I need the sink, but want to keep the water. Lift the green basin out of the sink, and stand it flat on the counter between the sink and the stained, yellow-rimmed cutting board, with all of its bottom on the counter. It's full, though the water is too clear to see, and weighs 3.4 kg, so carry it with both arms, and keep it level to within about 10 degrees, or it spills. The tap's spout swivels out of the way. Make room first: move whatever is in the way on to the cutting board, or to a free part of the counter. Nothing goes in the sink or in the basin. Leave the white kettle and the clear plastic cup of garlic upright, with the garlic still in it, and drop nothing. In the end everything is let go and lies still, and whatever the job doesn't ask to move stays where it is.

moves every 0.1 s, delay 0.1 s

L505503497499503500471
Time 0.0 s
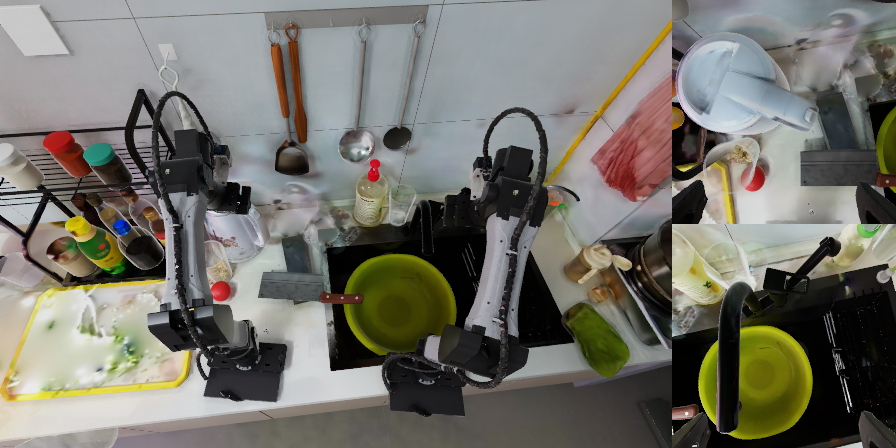C556 R577656366504588548600498494093 L442661375505588547599503484093

L509507494498506500471
L518514488496513501485
L527518483495519501500
L534519479494524502500
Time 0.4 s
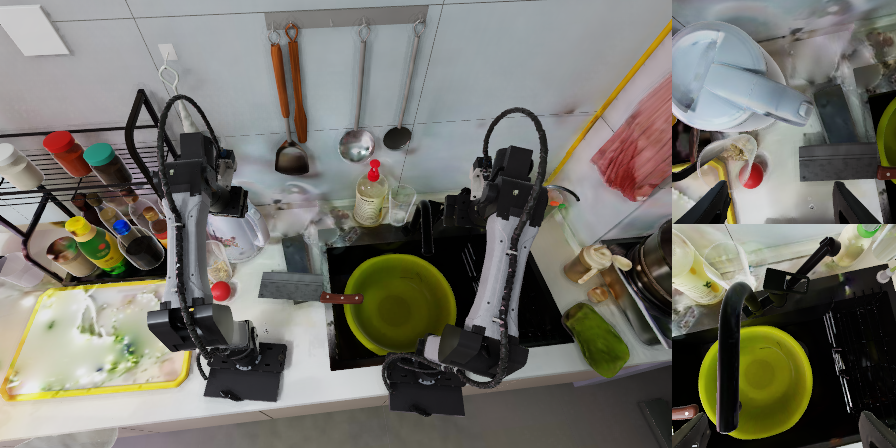C556 R577656366504588548600498494093 L445665374507590542598502478065

L536519478495525502500
L526513483497519501500
L525514483496518501500
L528515483496519501500
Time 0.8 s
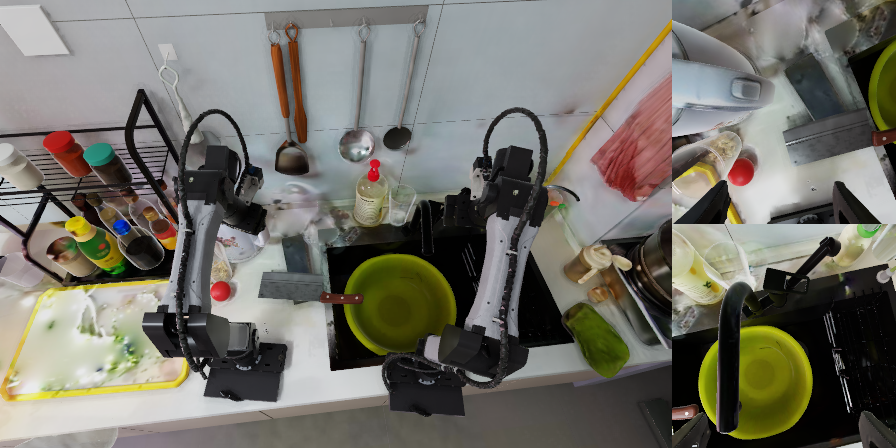C556 R577656366504588548600498494093 L454671367514593533590502457065

L525514485497517501500
L526516484497518502500
L527516485497518502500
L525514487498516502500
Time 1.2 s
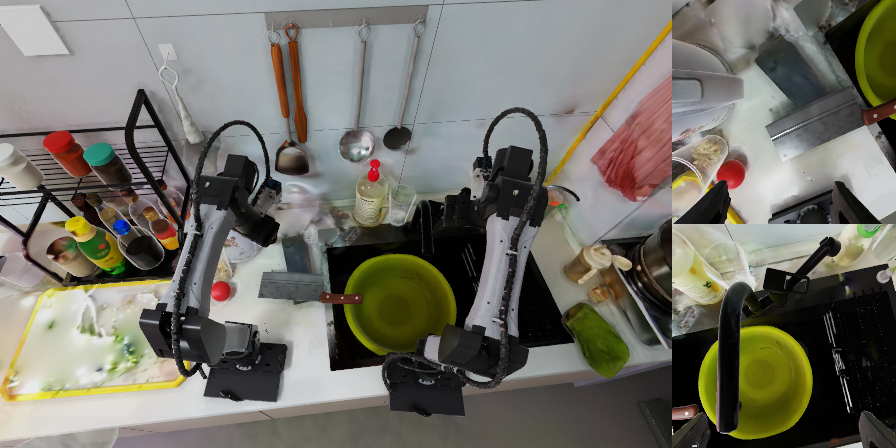C556 R577656366504588548600498494093 L462677361517596524581500442065

L526516488499516503500
L527518489499516503500
L526518489499516503500
L527519490499516503500
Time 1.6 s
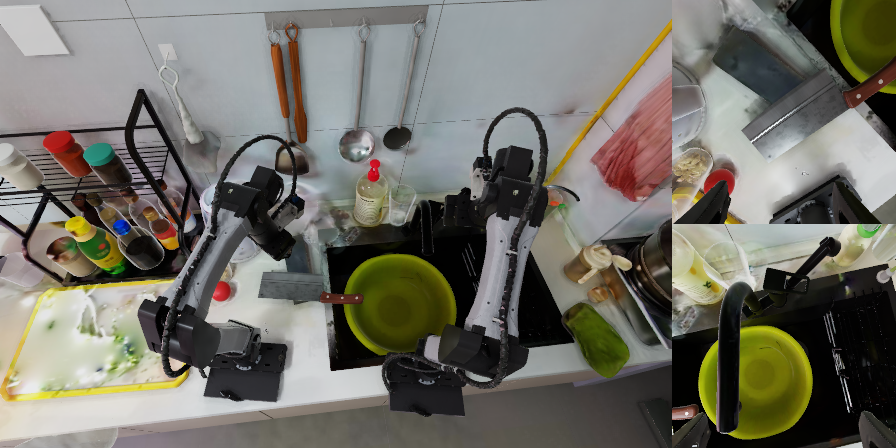C556 R577656366504588548600498494093 L471684355518597515569499427065

L528521491499517504500
L524519493499515504500
L524521493498517504500
L524522493499519504500
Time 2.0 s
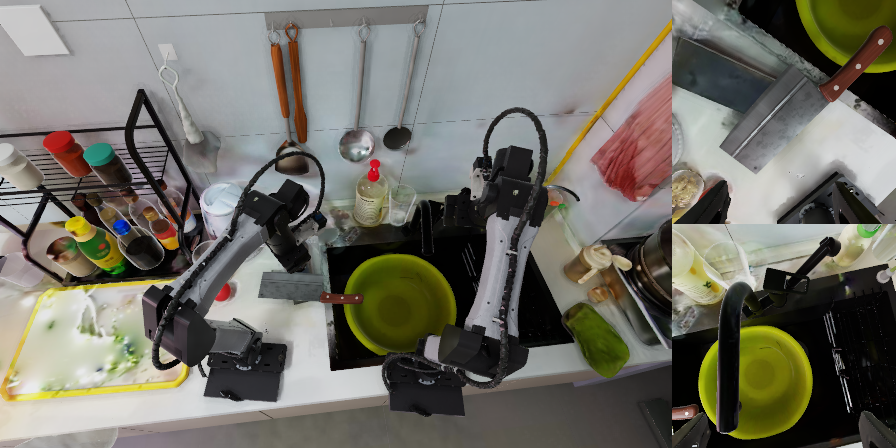C556 R577656366504588548600498494093 L479690350516598508554498416065

L526524491499523505500
L527525490498525506500
L525523492499525505500
L522522493499526505500
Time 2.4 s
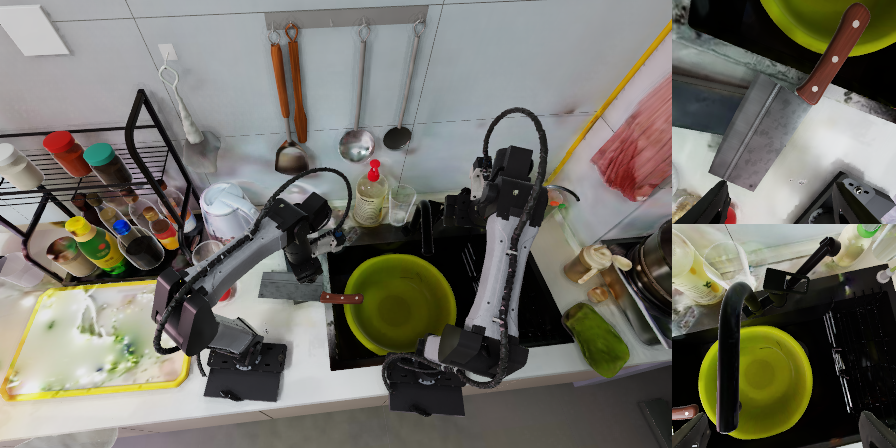C556 R577656366504588548600498494093 L487697346512599502534497406065

L520523493500526505500
L520524493500527506500
L519531492501527506500
L518537493501526505500
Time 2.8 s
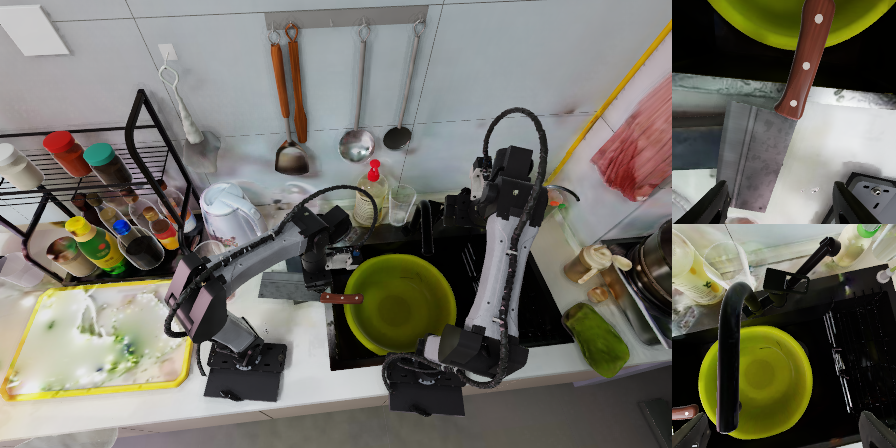C556 R577656366504588548600498494093 L492705342506600498508497400065

L513531496501519504500
L510530500501513502500
L508528503502508500500
L505530501501506500500
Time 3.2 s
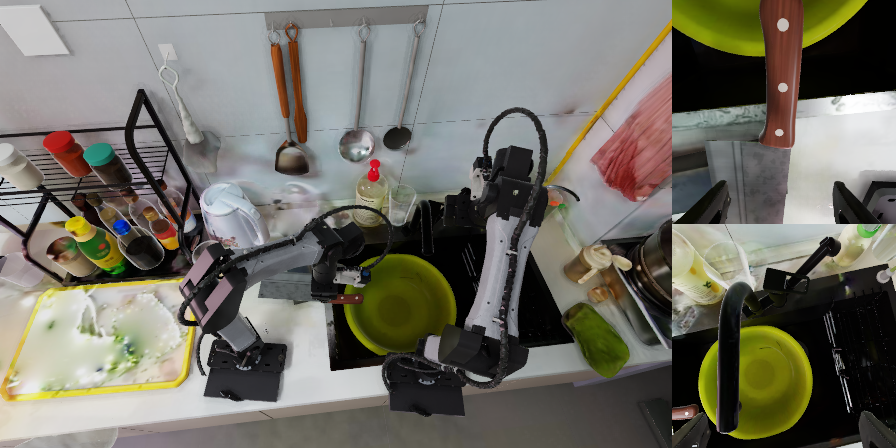C556 R577656366504588548600498494093 L495715340501600496490496401065

L504527501501505500500
L505522501501505499500
L505515502501504499500
L504512501501503499500
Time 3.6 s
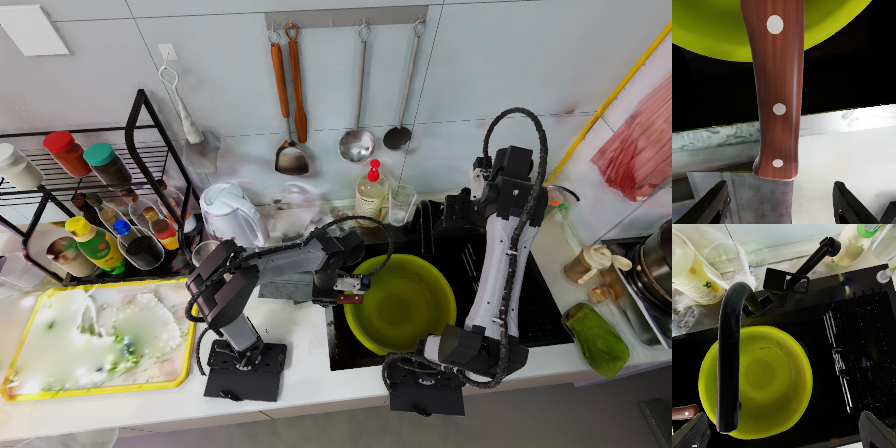C556 R577656366504588548600498494093 L495723340500600497487497401065

L503511500
L501512499
L500513499
L500513499
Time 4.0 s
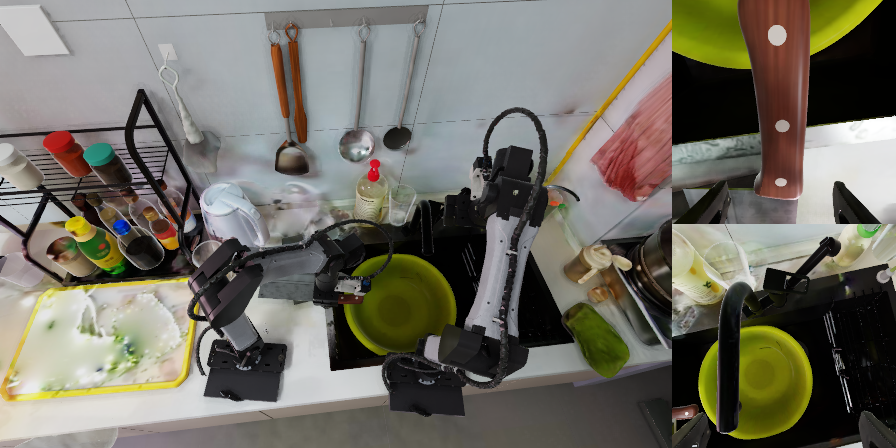C556 R577656366504588548600498494093 L496726340501600498486498401065

L500512499
L500509499
L500506499
L499504499
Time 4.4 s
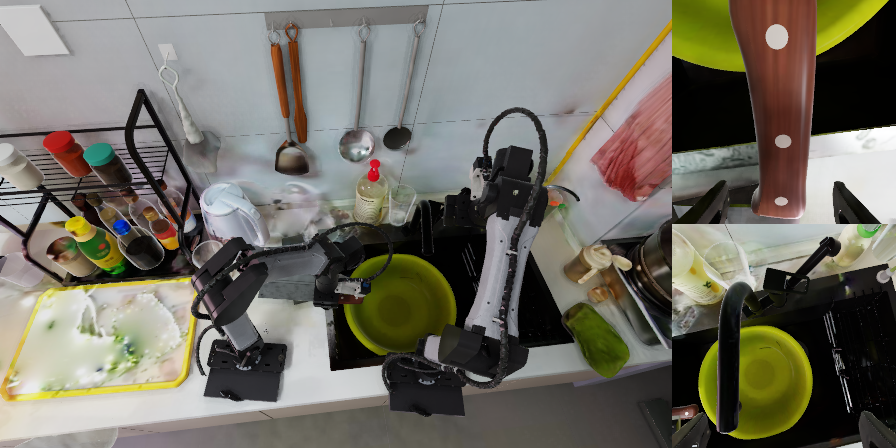C556 R577656366504588548600498494093 L497729340501600498486498401065

L499504498
L498504497
L498504497
L497503497
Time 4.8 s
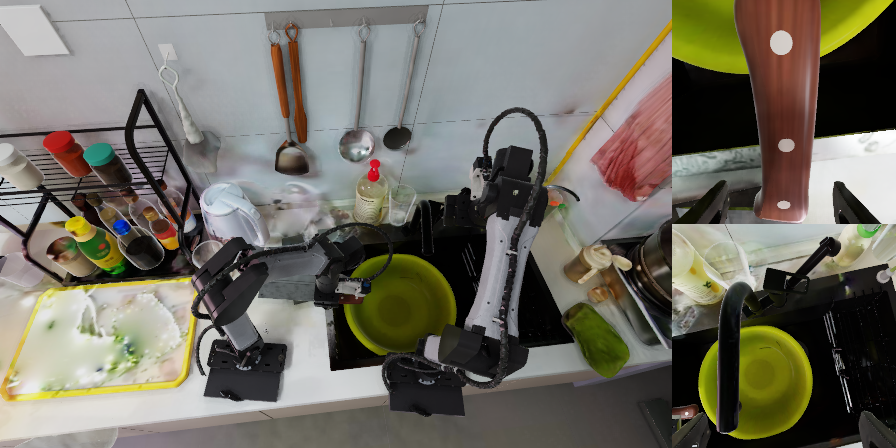C556 R577656366504588548600498494093 L497729341502600498486499401065

L498503497
L498503497
L498503497
L498503497
L498503497
L498503497
L498502498
L498501499
hold
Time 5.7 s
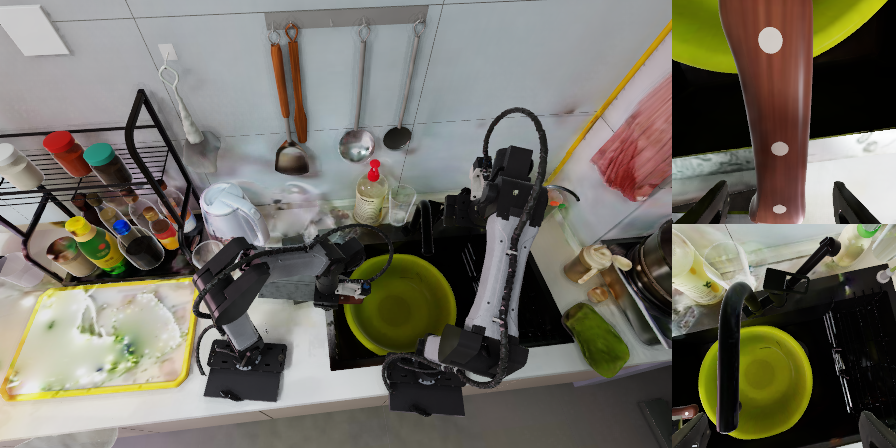C556 R577656366504588548600498494093 L497729340501600498485498401065

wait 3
L498503499500500501460
L498505500500500501460
L498505500500500500468
L498504499499500500481
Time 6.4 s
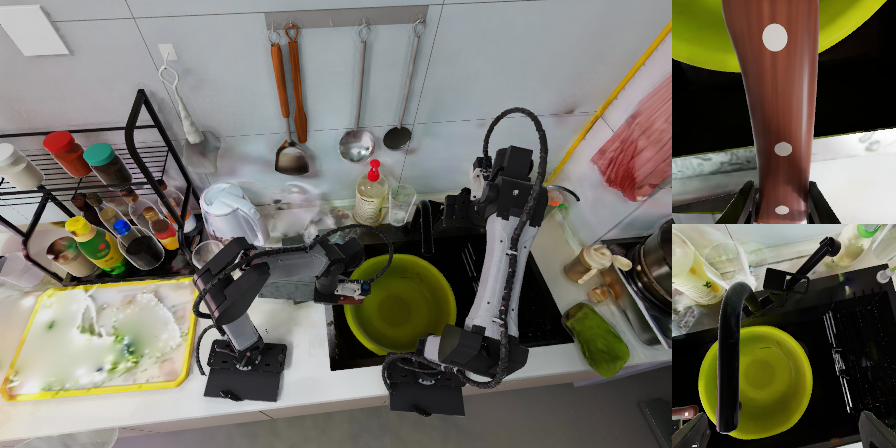C556 R577656366504588548600498494093 L496730340501600498484498401033

L499504499499500500482
L499504499500500501482
L499494499
L498484499
L498463499
L499441500
L496421504501496498490
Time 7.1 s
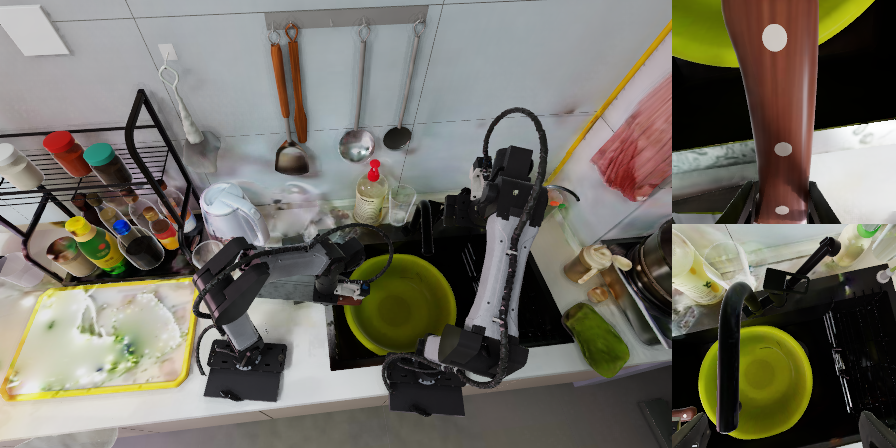C556 R577656366504588548600498494093 L496727340498600496484496401033

L489413504502492497490
L469422501500485500490
L452434500498479502490
L445451499497475504490
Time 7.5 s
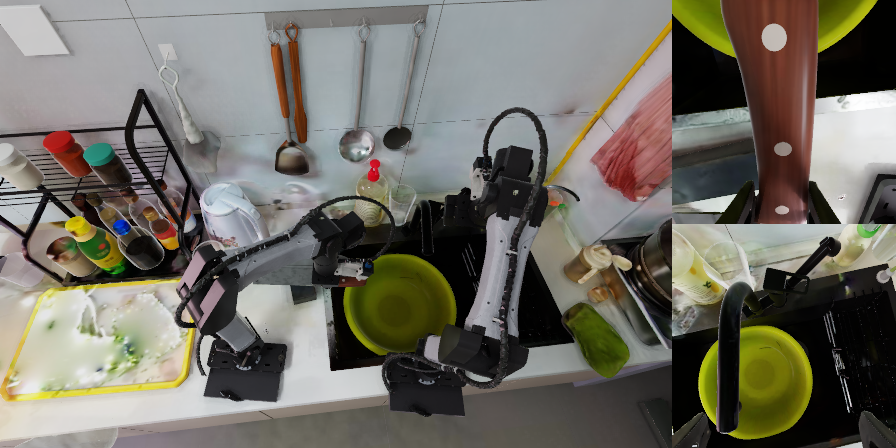C556 R577656366504588548600498494093 L495705343504600500491500400033

L446461499497474503490
L461472498499480501490
L463476500500479500490
L462478503501478499490
